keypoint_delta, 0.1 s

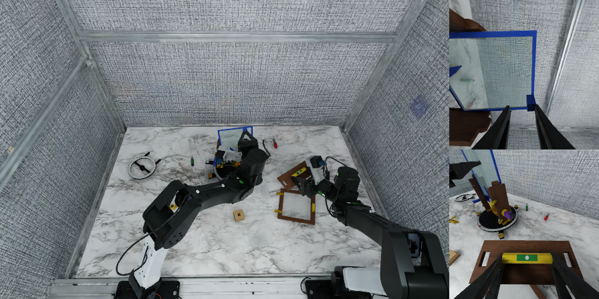R 286 746 488, -52 37 77, 83 0 56, 68. L 77 644 580, -7 4 100, -11 -99 3, 38. Camera 885, 0 78 63, 100 0 0

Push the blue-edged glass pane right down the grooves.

R500500500534500523466500477 L502493495501492499504500501
